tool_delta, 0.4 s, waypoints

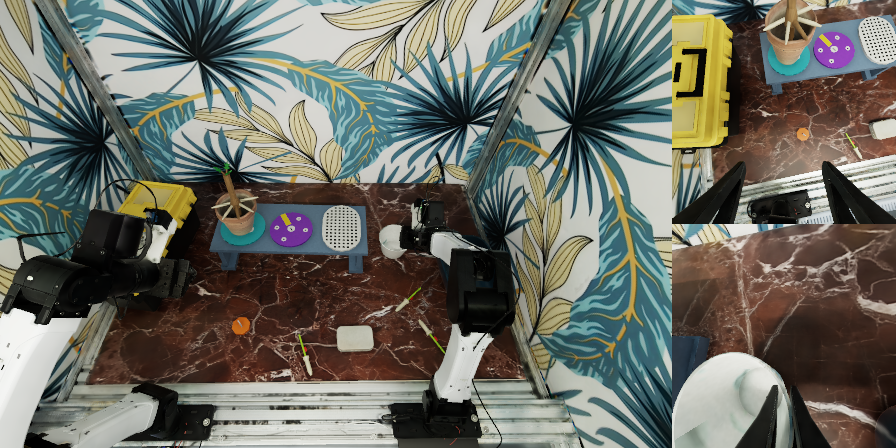R 243 825 606, -13 79 61, 99 15 1, 13. L -313 577 333, 10 82 56, 98 -1 -18, 73. Camera 882, 2 78 62, 100 -2 0

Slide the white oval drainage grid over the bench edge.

R508501488500499500519 L563533509494504508447
